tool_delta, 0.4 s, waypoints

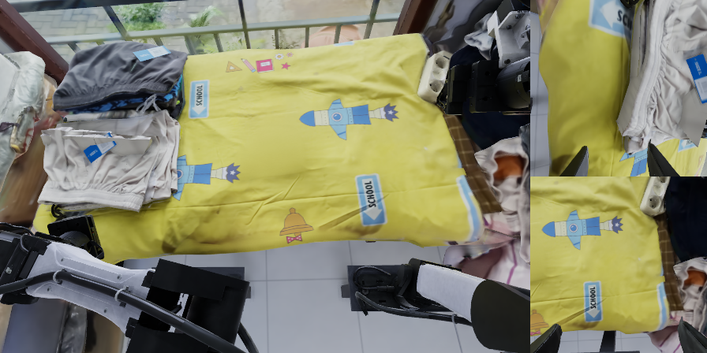R 288 404 284, 2 89 46, 100 0 -4, 92. L -424 581 124, -31 83 46, -14 -52 84, 44. Camera 724, -9 92 38, 100 9 0

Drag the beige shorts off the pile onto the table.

R500500500 L500522493489500508501
